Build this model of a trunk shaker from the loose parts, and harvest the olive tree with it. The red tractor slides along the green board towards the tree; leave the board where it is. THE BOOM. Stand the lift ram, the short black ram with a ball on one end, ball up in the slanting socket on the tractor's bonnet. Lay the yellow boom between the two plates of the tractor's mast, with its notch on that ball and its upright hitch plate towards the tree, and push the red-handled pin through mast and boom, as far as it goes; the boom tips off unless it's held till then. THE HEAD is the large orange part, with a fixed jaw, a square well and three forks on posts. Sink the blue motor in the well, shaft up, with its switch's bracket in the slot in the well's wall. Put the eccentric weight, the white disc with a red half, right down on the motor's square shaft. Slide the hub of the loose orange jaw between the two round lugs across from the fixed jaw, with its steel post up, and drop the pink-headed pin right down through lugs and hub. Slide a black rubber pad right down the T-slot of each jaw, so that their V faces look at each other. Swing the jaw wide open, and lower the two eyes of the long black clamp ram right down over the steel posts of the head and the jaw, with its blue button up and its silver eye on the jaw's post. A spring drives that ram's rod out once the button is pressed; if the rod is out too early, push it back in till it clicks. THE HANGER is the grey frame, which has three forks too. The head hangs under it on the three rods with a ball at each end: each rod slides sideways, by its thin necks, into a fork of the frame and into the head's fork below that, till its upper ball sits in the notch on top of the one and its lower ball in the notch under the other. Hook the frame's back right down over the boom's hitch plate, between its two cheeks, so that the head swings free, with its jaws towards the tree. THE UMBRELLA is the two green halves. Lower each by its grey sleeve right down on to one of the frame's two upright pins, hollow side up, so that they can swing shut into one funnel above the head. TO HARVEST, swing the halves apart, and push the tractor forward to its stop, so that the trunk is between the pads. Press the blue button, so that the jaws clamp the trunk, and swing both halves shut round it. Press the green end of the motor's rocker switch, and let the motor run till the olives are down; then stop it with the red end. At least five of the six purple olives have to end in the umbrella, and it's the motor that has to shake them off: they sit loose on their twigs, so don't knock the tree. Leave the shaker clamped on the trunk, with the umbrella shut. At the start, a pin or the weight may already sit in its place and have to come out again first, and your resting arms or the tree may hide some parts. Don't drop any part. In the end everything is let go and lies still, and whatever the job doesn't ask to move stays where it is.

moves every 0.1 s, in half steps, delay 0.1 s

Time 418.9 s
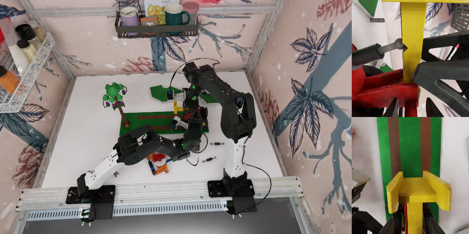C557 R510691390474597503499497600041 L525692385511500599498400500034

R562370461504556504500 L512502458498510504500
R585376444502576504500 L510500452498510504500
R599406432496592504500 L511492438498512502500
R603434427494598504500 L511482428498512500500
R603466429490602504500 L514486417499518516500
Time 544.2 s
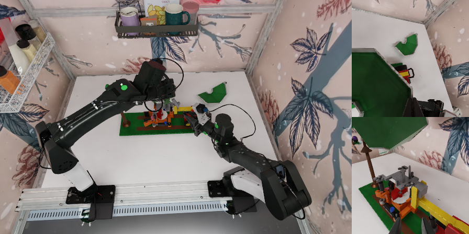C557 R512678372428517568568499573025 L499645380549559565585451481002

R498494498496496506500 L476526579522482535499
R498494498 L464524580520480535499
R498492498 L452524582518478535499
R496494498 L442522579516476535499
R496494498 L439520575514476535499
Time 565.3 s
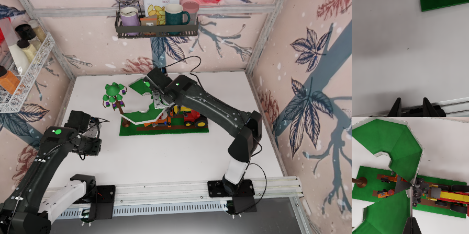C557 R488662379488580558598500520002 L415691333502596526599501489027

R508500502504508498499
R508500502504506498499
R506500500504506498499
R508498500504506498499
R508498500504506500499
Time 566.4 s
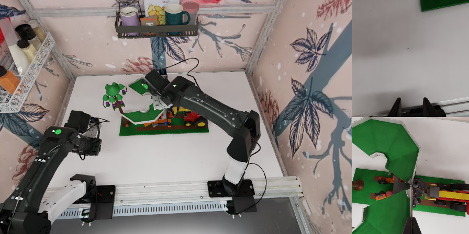C557 R489663380491579560599499516002 L415691333502596526599501489027

hold
R500494500
R500494500
R498498498
R496502496498498500499
R494506496
R494510494
R494508496
R494508496
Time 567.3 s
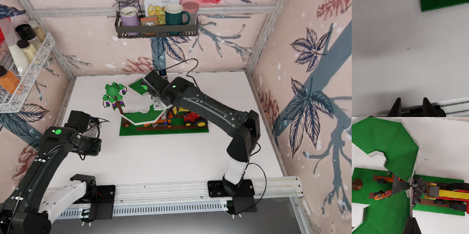C557 R489664379492580560599498516002 L415691333502596526599501489027

R496502500
R496502500
R496502500
R496502500
R496502500
R496502500
R496502500
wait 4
R498504500498498498499
R498506500
R498508500
R498510500
R498512500496498496499
R498514500
R498514500496498496499
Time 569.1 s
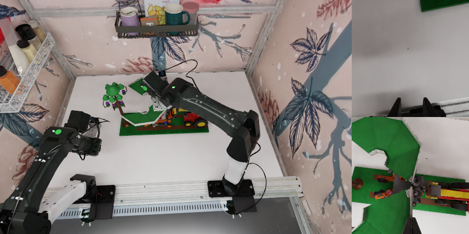C557 R488665379491580559599498517002 L415691333502596527599501489027

R498512500
R500512500
R500514500496498494499
R500516500496498494499
R500516502496498494499
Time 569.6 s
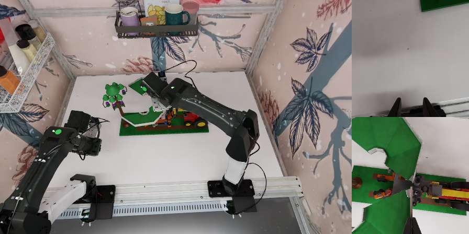C557 R488666379492581559599497517002 L415691333502596527599501489027

R500510500
R500510500
R500510500
R500510500
R500510500
R500508500
R500506500
hold
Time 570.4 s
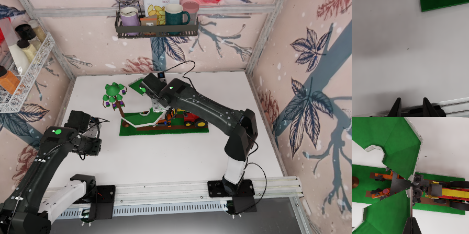C557 R488668379495582558598495517002 L415691333502596527599501489027

R498496500
R498492500
R500492500
R500492500
R500492500
R500500500
R500508500
R502516502502500504499
R502522502
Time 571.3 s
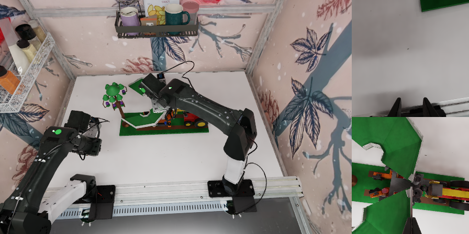C557 R488669379495582557598494517002 L415691333502596527599501489027

R502522500502500506499
R502514500504500508499
R502512500502498506499
R502512500502498506499
R502512500502498506499
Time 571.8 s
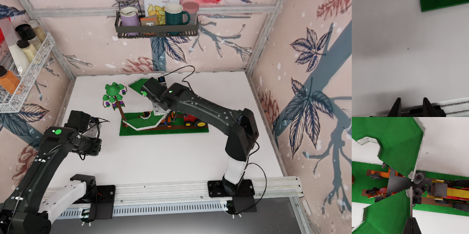C557 R488673379494582557598495518002 L415691333502596527599501489027

R502512500504500506499
R502506500
hold
hold
hold
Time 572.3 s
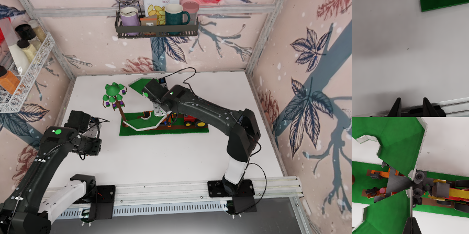C557 R489675379492582557598497518002 L415691333502596527599501489027

hold
hold
hold
hold
hold
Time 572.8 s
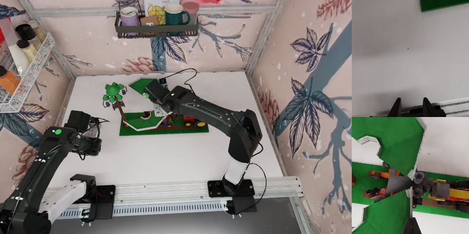C557 R489675379491581558598498518002 L415691333502596527599501489027

R500502500498500498526
R500502500498500498526
R502502500500500498518
R504502500
R504502502
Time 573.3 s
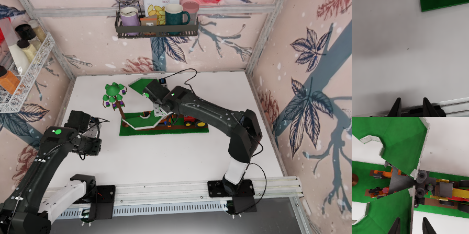C557 R488675379489581557598499519027 L415691333502596527599501489027

R506502500
R506502500
R506502500
R506494498
R504484494502500500500
R504476492504500502500
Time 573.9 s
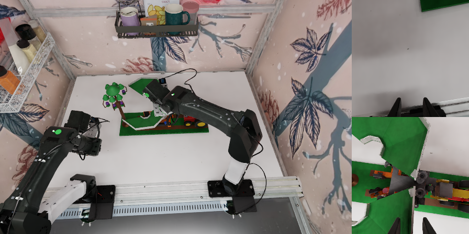C557 R488675379490581557598499519027 L415691333502596527599501489027

R504466490506498506500
R505446486508498506500
R505430480508498506500
R516418467504498504500 L516486507514510501500
R528408459502500504500 L533470514530520503500
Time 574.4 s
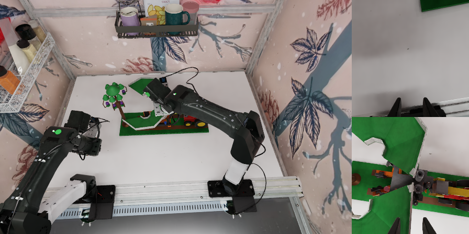C557 R488670377488581558598500520027 L415691333503596527599501489027

R575416439492504502500 L545458520544528504494
R611428425484506501500 L547454526550526504494
R642446416476508499500 L541458530550520506493
R652460417468508497500 L541462532550520506500
R659492433456510494500 L539464534550518508494
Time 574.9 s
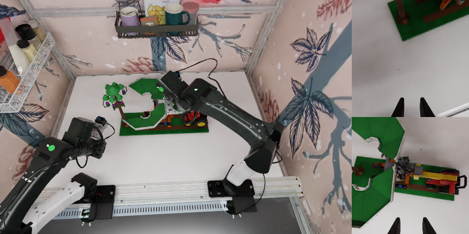C557 R507654366487583555599504517027 L427681335513583555593508465018

R659516443446508490500 L536460538552516506500
R637548484442504491500 L538454540552516506494
R610570513442498493500 L540454542552516504500
R568590547452492500500 L542450540552516506500
R533608572458488502500 L544448538554518506500
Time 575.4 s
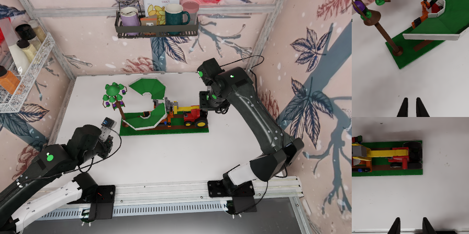C557 R537661368499596528600501500027 L436674339523564574586522455011

R508614588468486505500 L546444538552518506500
R495608602480488507500 L546444538550518504500
R492594598488490507500 L548442536548518504489
R490578588494492508500 L553442534546518504489
R489554570498494508500 L541456524534512504500
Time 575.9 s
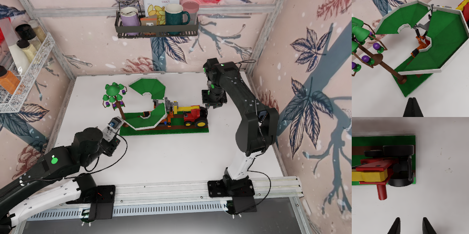C557 R541685385500600509600500503027 L444665345532543584579536451000

R487532557502496508500 L525472517522506503500
R488510538504496506500 L512488511512502503500
R491500522504498506500 L506496508508500500500
R492496510502498506500 L504500506
R494496506 L504502506
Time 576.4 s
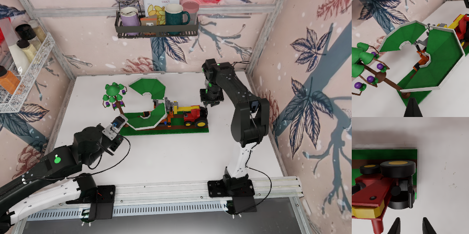C557 R540689391499600510600501504027 L447661346535536586577541451000

R494496504 L502504504
R494496504 L502502502
R494496504
R496498502
R498504498
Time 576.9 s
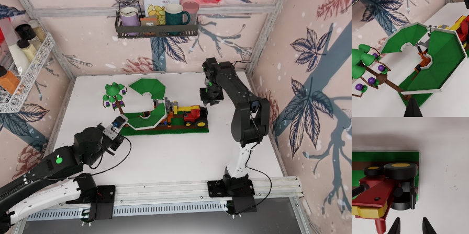C557 R539688393497599511600503504027 L447661347534534587578541453000

R500506496 L502504500
R502504496 L500504500
R502502496
R502502496
hold
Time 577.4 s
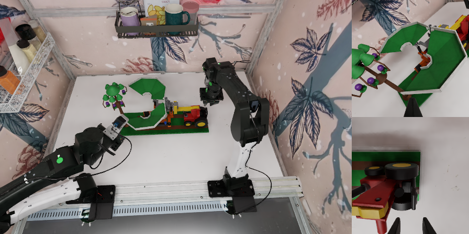C557 R539689392496599510600503504027 L448661347534535587578542453000

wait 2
R504516498496500498500
R506530498492502498500
R506530498492502498500
R504536496490500496500
R502534498492500498500
R500534498492500498500
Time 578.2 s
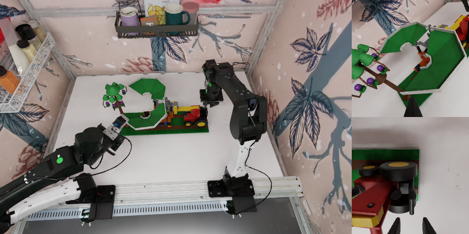C557 R540693392497600505600502504027 L448661347535535587577542452000

R500526498
R500522500
R500522500496500498500
R500524498
R500528498494500498500
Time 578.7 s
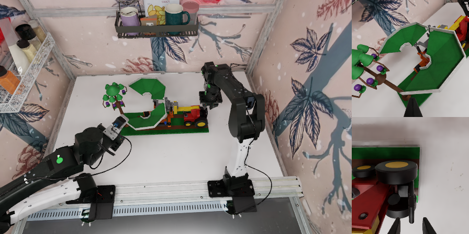C557 R540697392498600502600502504027 L448661347535535587577541452000

R500526498
R500520500
R500514500
R500510500
R500508498
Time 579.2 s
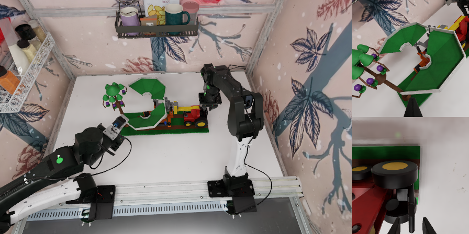C557 R540699392499600500600501504027 L448661347535535587577541452000

R502508498
R502508498
R502508498
R500504500
hold
hold
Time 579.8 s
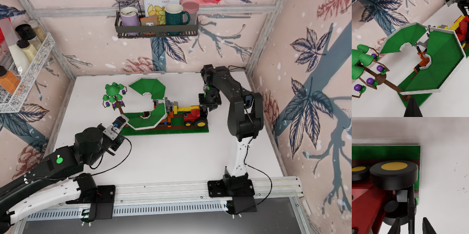C557 R540700392499600500600501504027 L448661347535535587577541452000

hold
R500500500498500498473
R500500500498500498473
R500500500498500500490
R500500502500502500494
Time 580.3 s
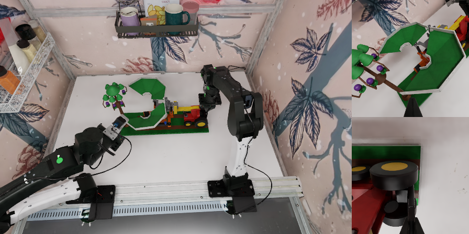C557 R540700392499600500600501504007 L448661347535535587577541452000

R500500504500502500494
R500500502500500500494
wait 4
R494500502
R488500501
R478500501
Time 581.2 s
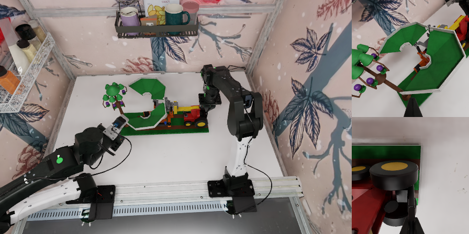C557 R540700392499600499600501505007 L448661347535535587577542452000

R468500499
R458500498
R452500498
R450498498
R452498498
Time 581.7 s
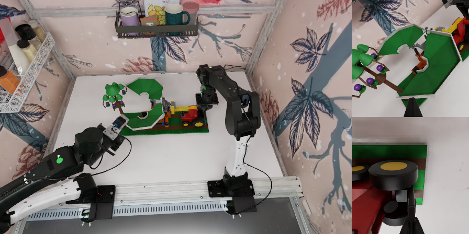C557 R535700391500600499600500505007 L448661347535535587577542452000

R452498498
R452498498
R452498498
R452498498
R452498498
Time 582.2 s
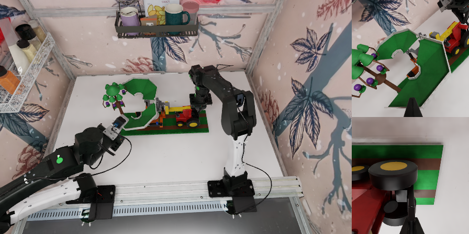C557 R528700391500600498600500505007 L448661347535535587577542452000

R452498498
R452498498
R452498498
R456498498
R458498500
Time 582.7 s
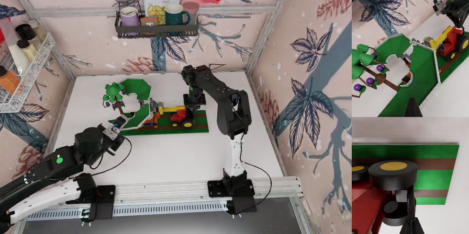C557 R521700391500600498600500505007 L448661347535535587577542452000

R464498498
R468498499
R470498501
R468498501
R468498499
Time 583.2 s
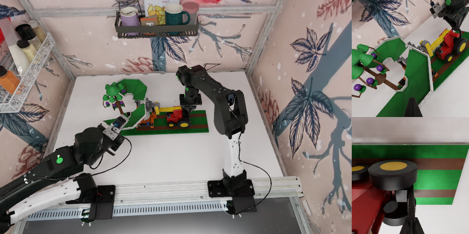C557 R517700390501600498600499505007 L448661347535535587577542452000

R468498499
R470498499
R468498499
R466498498
R466498498
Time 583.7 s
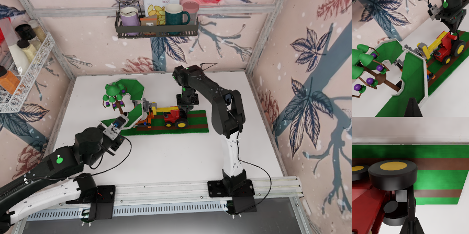C557 R513700390501600498600499505007 L448661347535535587577542452000

R472498499
R478498501
R484498501
R484498501
R486498499
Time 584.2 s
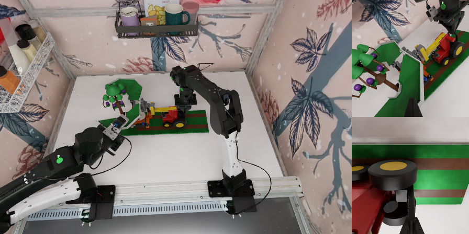C557 R512700390501600498600499505007 L448661347535535587577542452000

R486498501
R486498501
R486498501
R490498502
R492498502
R494498502
R496498502
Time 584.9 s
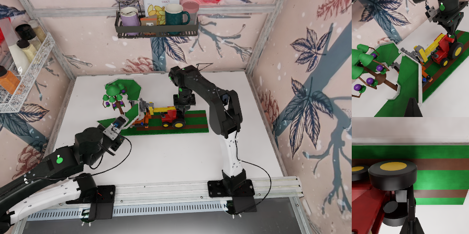C557 R510700390501600499600499505007 L448661347535535587577542452000

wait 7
R498498502502502504524
R498498502502502504524
R500498500500498502518
R519500489496494494500
R519500489496494494500
R519500489496494494500
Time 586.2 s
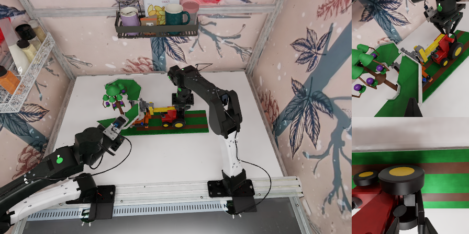C557 R508701391497600501600503501029 L448661347535535587577542452000

R516496491496494496500
R514492495498496496500
R512484497502498498500
R510474498504498500500
R506458498506500502500
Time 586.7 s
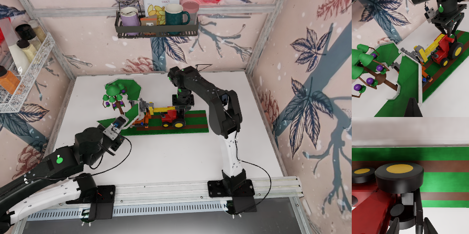C557 R508701390498600500600502504030 L448661347535535587577542452000

R506448498506500502500
R501438486514502507500
R495432476523504513500
R492432460531504517492
R480438455537506520492
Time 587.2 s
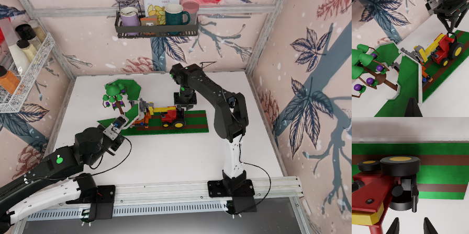C557 R510691385494600507600506505027 L448661347535535587577542452000

R464452460545508526495
R458462464553512528500
R451468472557514533495
R443466485560516535495
R434466499562516539492
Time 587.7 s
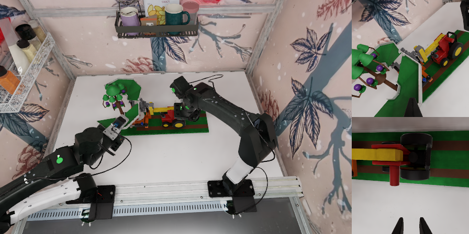C557 R505685369480593532598518509018 L448661347535535587577542452000

R430468503562518541494
R424472507564520541500
R419470510564520545500
R411474516564522547500
R407476520564522549500
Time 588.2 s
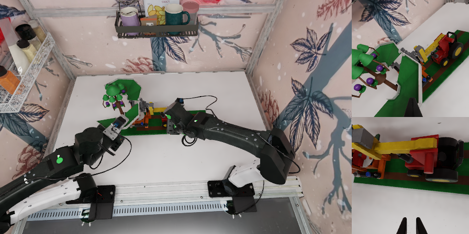C557 R493688362467574558594530516012 L448661347535535587577542452000

R399478523562522549494
R395484525560522549494
R395494529554522546500
R399496529548520546500
R410490532542518544496
